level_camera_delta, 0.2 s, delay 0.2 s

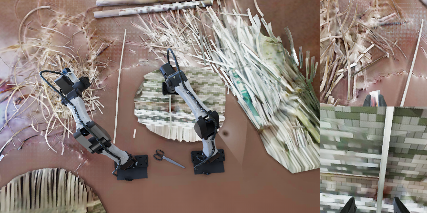R 60 974 288, -8 100 4, 100 8 2, 45. L -426 958 363, 5 68 73, 80 -47 38, 10. Camera 1088, 1 98 20, 100 -1 0

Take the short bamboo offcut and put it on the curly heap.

R517524494494502489501 L354523510487472540490
